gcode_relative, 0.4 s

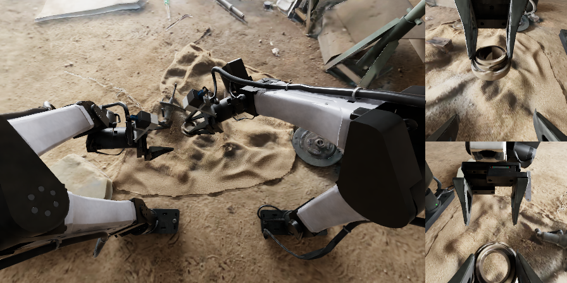R 271 92 169, -22 88 -41, 97 24 -2, 42. L 244 167 140, 21 -88 -42, -97 -24 4, 78. Camera 48 21 589, 38 1 -93, 1 -100 0

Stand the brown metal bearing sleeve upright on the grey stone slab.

T1 G91 G1 X0.0 Y0.0 Z0.0 A0.0 B0.0 C0.0 S31.3
T2 G91 G1 X12.0 Y-21.0 Z9.1 A-0.2 B0.0 C-0.3 S78.4
